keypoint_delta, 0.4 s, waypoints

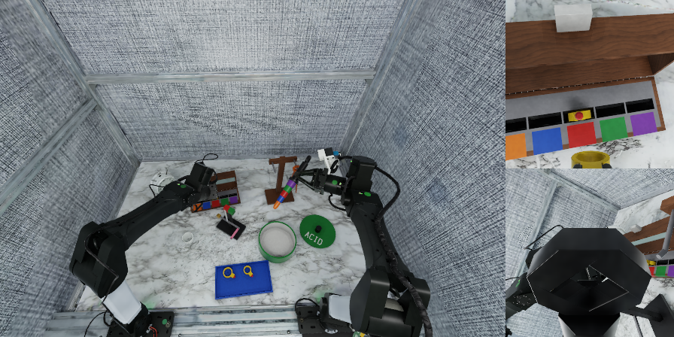R 145 528 425, -89 14 43, 31 88 35, 20. L -187 699 486, 7 79 61, 99 -14 8, 12. Camera 846, -1 76 66, 100 1 0

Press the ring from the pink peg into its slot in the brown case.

R500500500506518507494482493 L484552531441515483466505479
